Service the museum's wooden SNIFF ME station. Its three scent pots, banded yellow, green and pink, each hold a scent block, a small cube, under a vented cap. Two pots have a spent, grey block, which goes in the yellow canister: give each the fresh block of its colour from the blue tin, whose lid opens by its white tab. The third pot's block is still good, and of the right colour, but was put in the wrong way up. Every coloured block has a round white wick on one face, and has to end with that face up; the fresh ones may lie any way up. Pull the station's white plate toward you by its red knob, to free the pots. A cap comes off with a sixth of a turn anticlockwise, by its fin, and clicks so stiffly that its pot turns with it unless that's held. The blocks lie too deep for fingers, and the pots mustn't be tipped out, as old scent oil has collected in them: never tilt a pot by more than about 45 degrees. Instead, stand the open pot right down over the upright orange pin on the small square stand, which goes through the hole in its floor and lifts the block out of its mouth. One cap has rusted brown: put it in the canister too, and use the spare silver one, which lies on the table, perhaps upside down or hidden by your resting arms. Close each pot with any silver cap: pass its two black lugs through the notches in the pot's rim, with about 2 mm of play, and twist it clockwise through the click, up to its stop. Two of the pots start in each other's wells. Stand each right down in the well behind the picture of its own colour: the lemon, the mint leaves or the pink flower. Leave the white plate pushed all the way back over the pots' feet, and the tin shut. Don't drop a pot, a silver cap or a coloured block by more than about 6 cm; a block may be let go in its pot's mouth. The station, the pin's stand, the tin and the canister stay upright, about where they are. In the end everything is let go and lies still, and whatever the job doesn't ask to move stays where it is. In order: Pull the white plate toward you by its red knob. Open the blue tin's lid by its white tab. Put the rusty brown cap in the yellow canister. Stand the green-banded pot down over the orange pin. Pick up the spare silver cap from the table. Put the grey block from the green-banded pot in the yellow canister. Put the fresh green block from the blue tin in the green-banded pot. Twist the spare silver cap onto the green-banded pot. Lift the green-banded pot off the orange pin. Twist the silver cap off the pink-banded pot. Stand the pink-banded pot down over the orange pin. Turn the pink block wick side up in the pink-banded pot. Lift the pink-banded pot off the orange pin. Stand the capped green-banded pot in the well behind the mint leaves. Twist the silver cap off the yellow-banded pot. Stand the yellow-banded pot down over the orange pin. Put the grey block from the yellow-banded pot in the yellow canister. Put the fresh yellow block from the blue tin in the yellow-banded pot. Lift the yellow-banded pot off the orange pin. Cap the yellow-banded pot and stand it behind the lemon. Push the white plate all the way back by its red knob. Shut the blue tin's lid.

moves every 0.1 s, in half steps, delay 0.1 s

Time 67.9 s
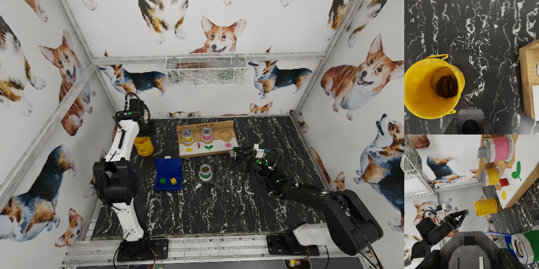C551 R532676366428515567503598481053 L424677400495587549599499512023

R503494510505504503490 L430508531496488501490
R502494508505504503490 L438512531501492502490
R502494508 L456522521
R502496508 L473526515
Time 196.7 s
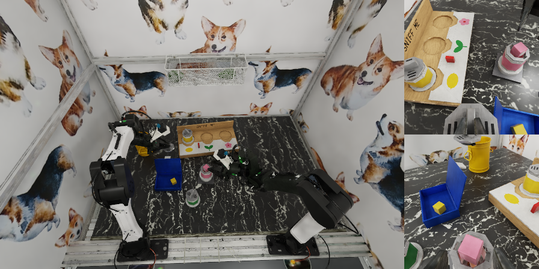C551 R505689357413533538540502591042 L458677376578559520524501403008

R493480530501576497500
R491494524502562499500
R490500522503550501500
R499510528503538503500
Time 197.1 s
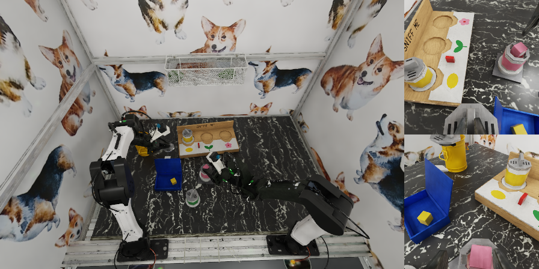C551 R501689355427536558562500578042 L458677376578559520524501403008

R501524529501528502500
R503518528501520504500
R501504523504514505500
R499492517504512507500
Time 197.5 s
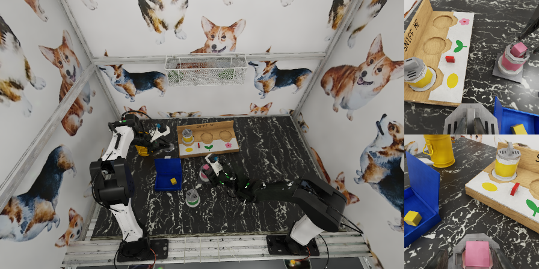C551 R501693356434539564570499572042 L458677376578559520524501403008

R499490515504510507500
R499494515504510505500
R498494513504508505500
R498494513504508505500
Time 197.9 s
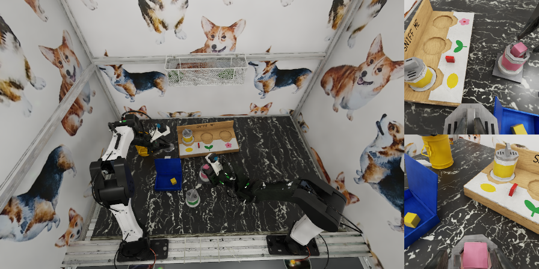C551 R501693357434538565570500571042 L458677376578559520524501403008

R498494513504508505500
R498494513504508505500
R498494513504508505500
R497494511504508505500
R496496508503506503500
R496494506
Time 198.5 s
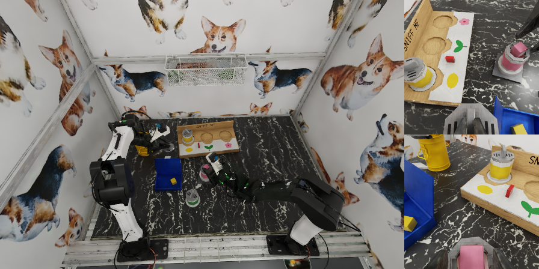C551 R501693358436537567572500569042 L458677376578559520524501403008

R497494503
R497496503
R497496503
R497496503
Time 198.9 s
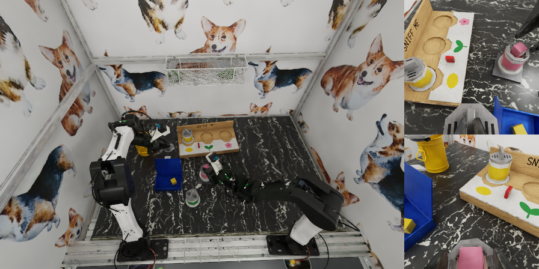C551 R501693358436536568573500568042 L458677376578559520524501403008

R496498501
R496496501
R496498501
R496498501
R496498501
R496498501
R496498501
R496498501
R496496501
R497494503
R499494503
R499494503
R499494503
R499494503
R497500505503500503500
R497504505
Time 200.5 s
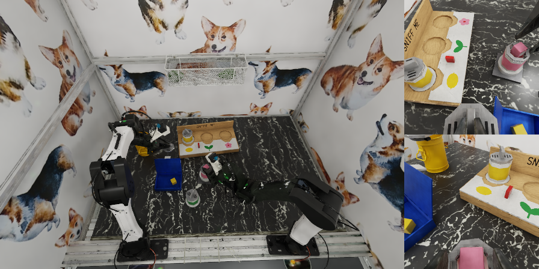C551 R501693358436536568573500568042 L458677376578559520524501403008

R499518504
R503530501499500498500
R506528498
R510522497
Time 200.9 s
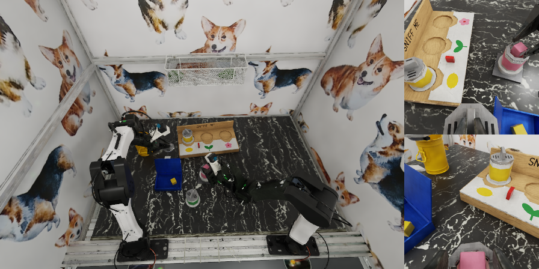C551 R500695359436535569573500568042 L458677376578559520524501403008

R510514497
R510510497
R510512497497500499471
R509514495497500497471
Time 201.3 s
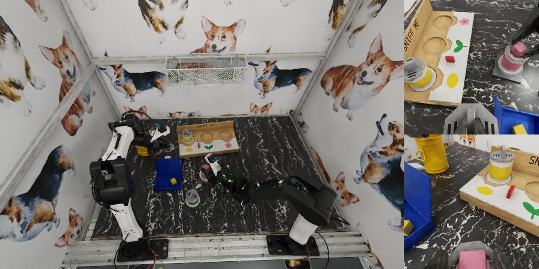C551 R500695359436534569573500568029 L458677376578559520524501403008

R509514495497500497484
R510514497497500497490
R510514497497500497490
R509514495497500497491
R509514495
R509514495
R515506493493500492490
R522500489487500485490
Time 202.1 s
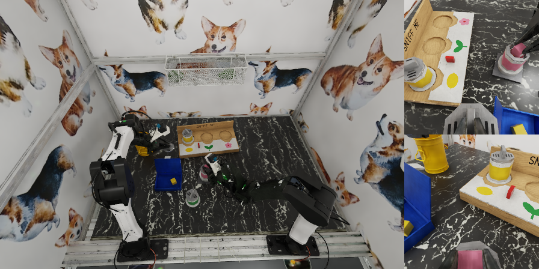C551 R500695359436534569573500568023 L458677376578559520524501403008

R528474489482508489490
R529450493475514495490
R536450486462526500490
R543464478449536500490
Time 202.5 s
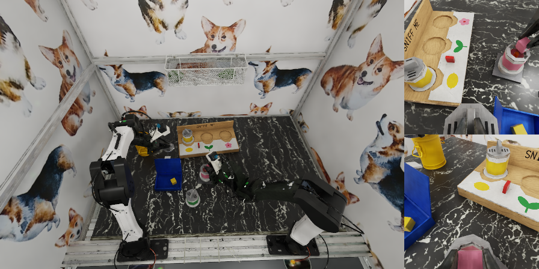C551 R502691358439541568576503565023 L458677376578559520524501403008

R553496464434544496490
R562520452424548493490
R571534447417554491490
R578534441413556491490
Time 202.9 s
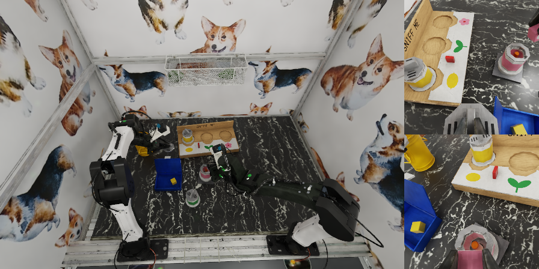C551 R506686355451558565586521547023 L458677376578559520524501403008

R580528436410558489490
R583528433406560489490
R583534431403560487490
R586540430399560487490
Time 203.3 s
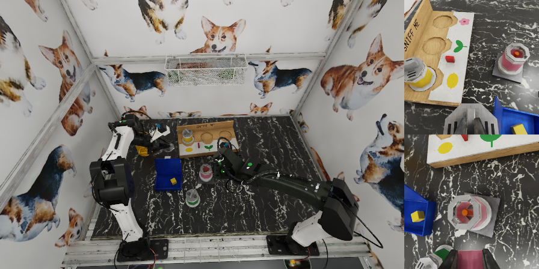C551 R512686349465580548593534512023 L458677376578559520524501403008

R583536425399560487490
R576524425400558490490
R566518432405556493490
R560512438409556498490
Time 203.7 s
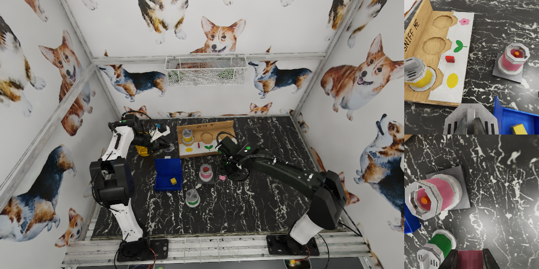C551 R522690344477596514590526465023 L458677376578559520524501403008

R553532455422550500490
R547550470433546501490
R538580467449530498490
R532604456458516495490
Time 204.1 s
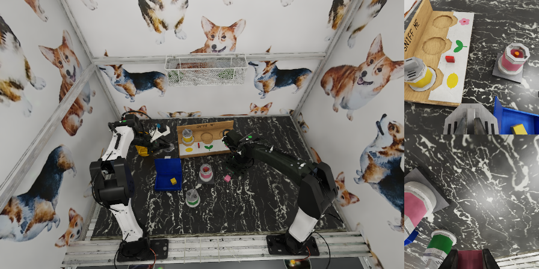C551 R528696344476597494579515440023 L458677376578559520524501403008

R525596454470506493490
R512572467480502496490
R505544482489502499490
R506534485492502501490
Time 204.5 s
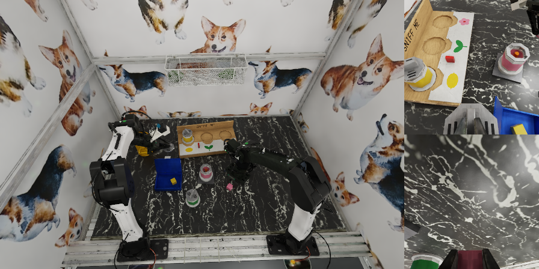C551 R531711341478596483576506435023 L458677376578559520524501403008

R509534482489502499490
R512536479489500497490
R515538474486500496490
R518536471485500494490
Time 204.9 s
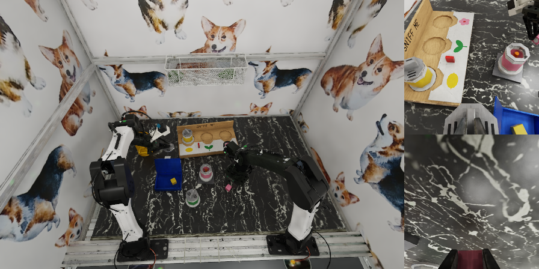C551 R530716341477596484575507435023 L458677376578559520524501403008

R518526471485500494490
R517516474486500496490
R515508474486500496490
R517506474486500496490
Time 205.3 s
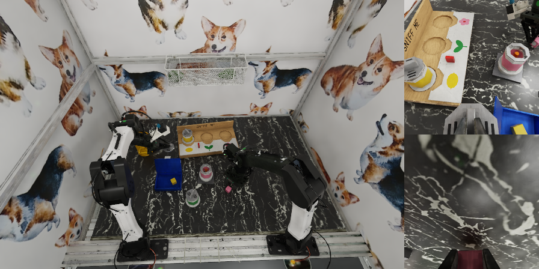C551 R530718341477596484575507435023 L458677376578559520524501403008

R517506474486500496490
R519506473485500494490
R518506471485500494490
R518506471485500494490
R518504471485500494490
R518504471485500494490
R518504471485500494490
R519504473485500494490
R518504471485500494490
R519504473487500494490
R517504475488500495490
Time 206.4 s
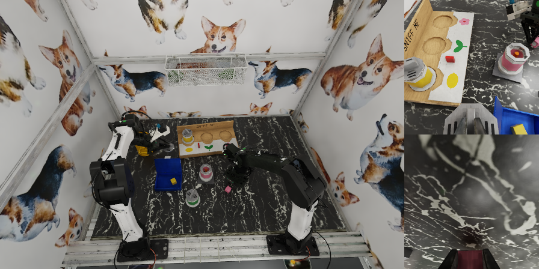C551 R530718341477596483575506435023 L458677376578559520524501403008

R517504475488500495490
R517504475488500495490
R515504476488500495490
R516504478488500495490
R516504478488500495490
R516502478488500495490
R516504478488500495490
R516504478490500495490
R516504478490500495490
R516504478490500495490
R516502478490500495490
R517502480490500495490
R515502480490500495490
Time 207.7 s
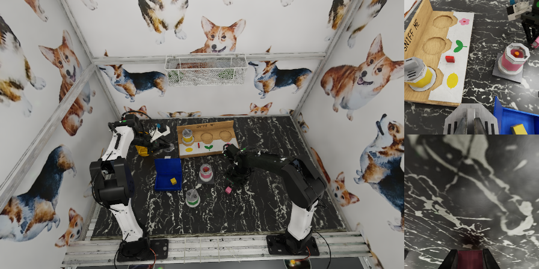C551 R531719340477596482575505435023 L458677376578559520524501403008

R513500483491500497490
R511500484491500497490
R511500484492500496490
R511500484492500496490
R512500486492500496490
R512500486492500496532
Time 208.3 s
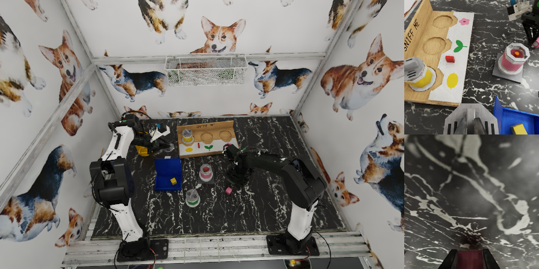C551 R531719339478596481575505435023 L458677376578559520524501403008

R512500486492500496532
R512500486492500496521
R512500486492500496500
R508500487493500498500
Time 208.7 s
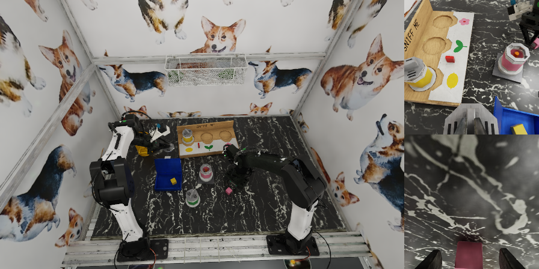C551 R532719338479596480575503434053 L458677376578559520524501403008

R505502490
R504502494
R503502495
R510482492496502495500
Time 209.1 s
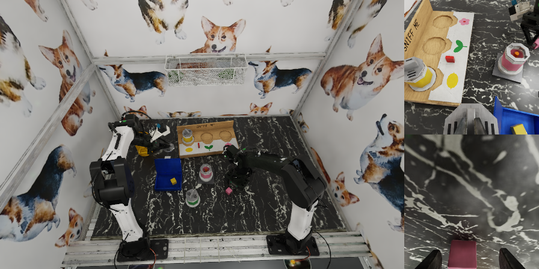C551 R532719337479595478575502434053 L458677376578559520524501403008

R520460489494502489500
R518440509511506482500
R509422535529510480500
R502434539552510466509
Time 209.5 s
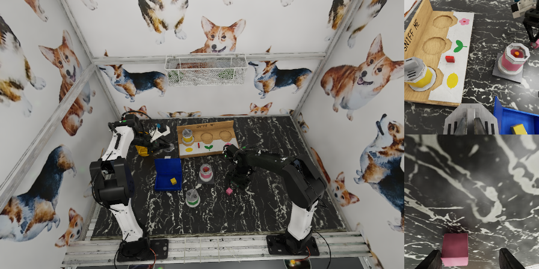C551 R534714337485596478574497433053 L458677376578559520524501403008

R495450529567506455509
R483476514567500453505
R477492514565500456500
R486508521551504471500
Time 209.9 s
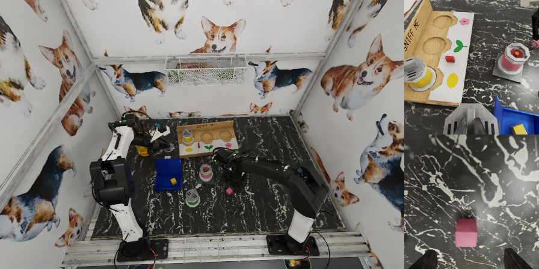C551 R531710336503600501576498435062 L458677376578559520524501403008

R495522525539506479500
R505534528525508488500
R506538525518506492500
R504534520513504496500
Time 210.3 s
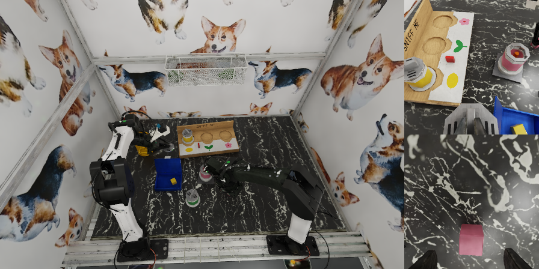C551 R530714337514598515576499435062 L458677376578559520524501403008

R503532516510502497500
R501522515510502497500
R501512515510502499500
R499502515510502499500
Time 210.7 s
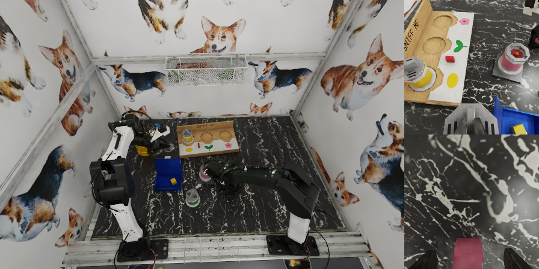C551 R530719337515598516576499435062 L458677376578559520524501403008

R499498515510502499500
R501498515510502499500
R498498513510500499500
R500498513508500499500
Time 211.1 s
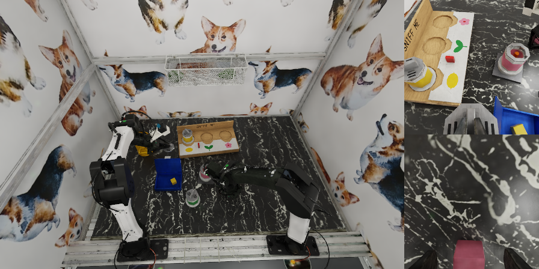C551 R530719337515597516575499434062 L458677376578559520524501403008

R500498513508500498500
R502498512508500498500
R502498512508500498500
R502498512508500498500
R502498512508500498500
R502498512508500498500
R501498510508500498500
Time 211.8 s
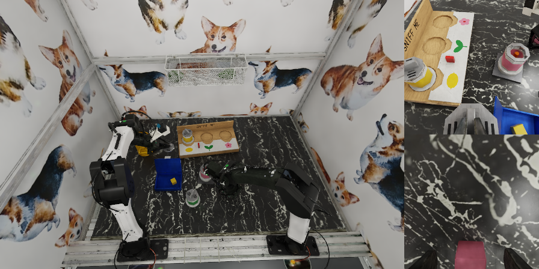C551 R530719337515597517575500434062 L458677376578559520524501403008

R501498508
R499498504
hold
hold
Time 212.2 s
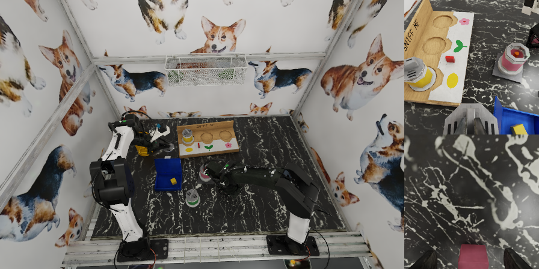C551 R531719339516597519575500434062 L458677376578559520524501403008

hold
R498500501500500500460
R498500501501500502460
R497500499501500502468
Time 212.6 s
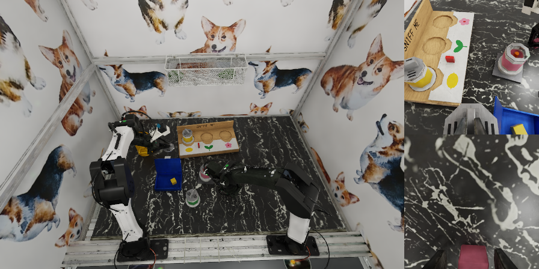C551 R531719339516597520575501434034 L458677376578559520524501403008

R497500499501500502489
R497500499500500500490
R497500499500500500490
R497500499501500502490
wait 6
R499486503501498502490
R500470506501494502490
R519470521501494502490
R541470535501494502490
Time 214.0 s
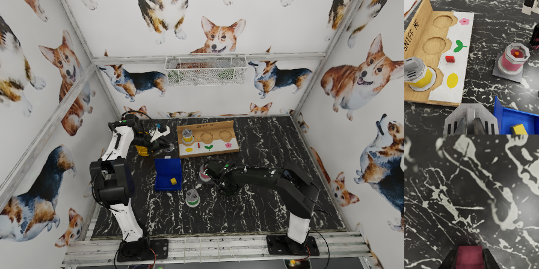C551 R531719339516597520576501435023 L458677376578559520524501403008

R559472546501496502490
R569478549503500501490
R550490538
R535496531
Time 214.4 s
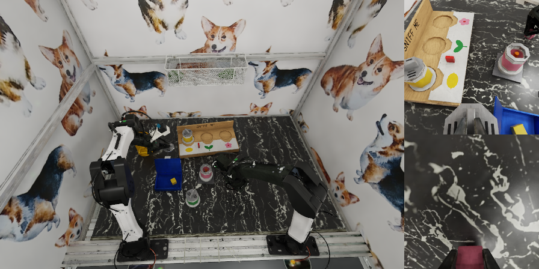C551 R542717346517597520573501432023 L458677376578559520524501403008

R516504518501494502490
R509508508
R502502506
R501500504
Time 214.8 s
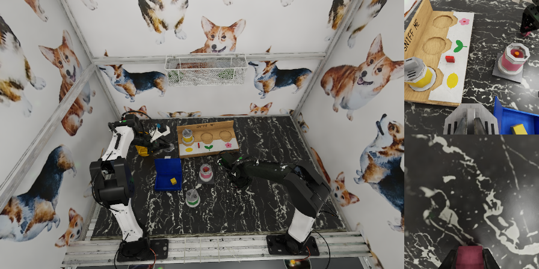C551 R544719347517597520574501433023 L458677376578559520524501403008

R501500504500496500532
R501500504500496500532
R501498504498498501521
R502496506
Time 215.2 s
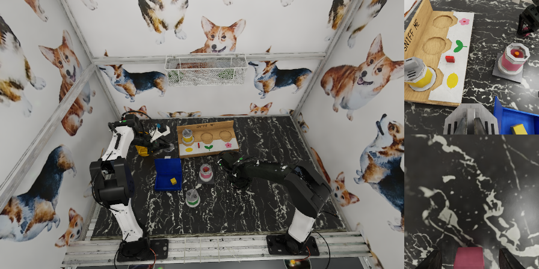C551 R544720347516597521574502433053 L458677376578559520524501403008

R504496505
R501496504
R501496504
R501496504
R506472494492492496500
R512450486487486494500
R505428488484472497500
R493410498484460503500
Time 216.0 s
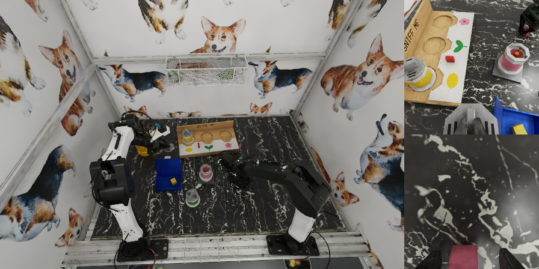C551 R545718346518597518576498435053 L458677376578559520524501403008

R491428499474436504500
R496454493465418501500
R504478486457404497500
R503490482452396495500
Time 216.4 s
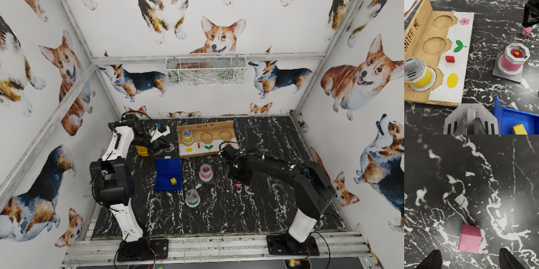C551 R543709347513598514591494459053 L458677376578559520524501403008

R501496485450392495509
R499498485448390496509
R499496485449390498505
R500494487449390500500
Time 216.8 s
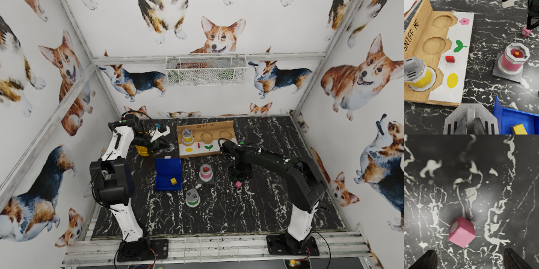C551 R543710347515599497598486515062 L458677376578559520524501403008

R498496492452394501500
R493498498454398502500
R491512499461416502500
R494522496467434502500
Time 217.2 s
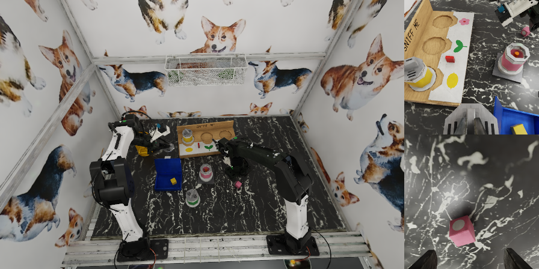C551 R541711349520597488579491560062 L458677376578559520524501403008

R499530492475456502500
R500532494482472502500
R500532494486484502500
R503534489488490502500
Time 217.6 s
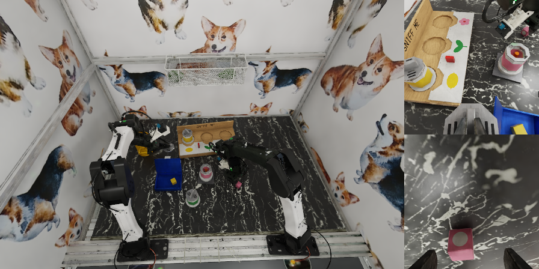C551 R542716348523596484569496573062 L458677376578559520524501403008

R505526488487494500500
R501516491490496501500
R498506494492496502500
R498502494492496502500
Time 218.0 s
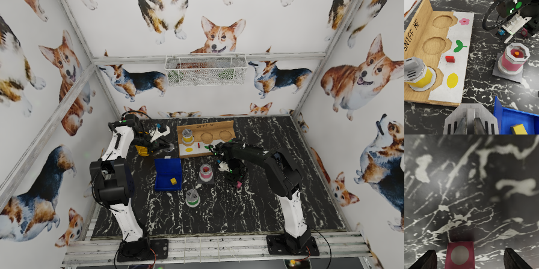C551 R542719348524595482567497574062 L458677376578559520524501403008

R500502494492496502500
R499502492490498503500
R499502492490498501500
R501502491490498501500
R501502491492498501500
R501500491492498501500
R501500491492498501500
R501500491492498502500
R501500491492498501500
R501500491492498501500
R500498494492498502500
R499498492492498502500
R499498492492498502500
R499498492492498502500
R501498491492498501500
R501500491490498501500
R502498493492498501500
